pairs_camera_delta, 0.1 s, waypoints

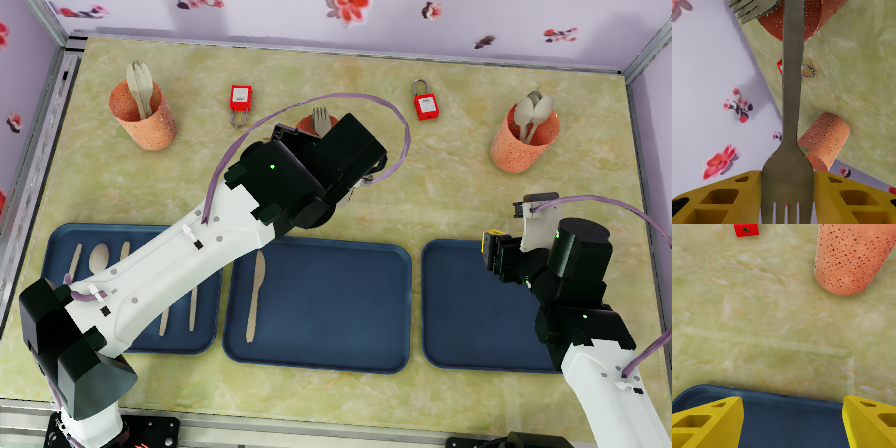R 275 17 809, -8 -46 89, 100 -8 4, 52. L -78 -102 721, -27 -43 86, -37 87 32, 26. Camera 879, 1 -34 -94

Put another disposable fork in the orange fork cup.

R: position x=+0 y=+0 z=+0 rotation rx=-0.1 ry=+0.2 rz=+0.4 grip=+1 | L: position x=+3 y=-54 z=+2 rotation rx=+1.5 ry=-12.1 rz=+15.6 grip=-26
